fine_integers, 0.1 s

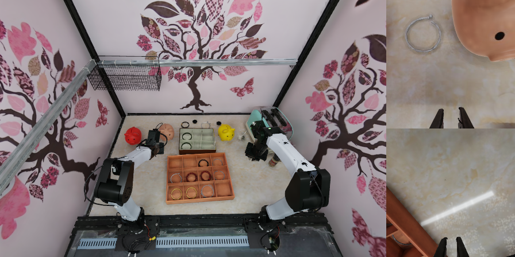R 285 -276 133, 8 1 -100, -45 -89 -5, 12. L 406 262 61, 59 8 -80, 5 -100 -6, 17. Camera -123 47 883, 64 -1 -77, -1 -100 0
28503,-27581,13284,-30238,7276,-1184,1162,40607,26170,6075,-29163,-428,-9566,1710

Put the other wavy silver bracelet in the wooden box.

28491,-27579,13285,-30236,7280,-1182,1152,45242,30674,6180,-28160,-5676,-9721,1660
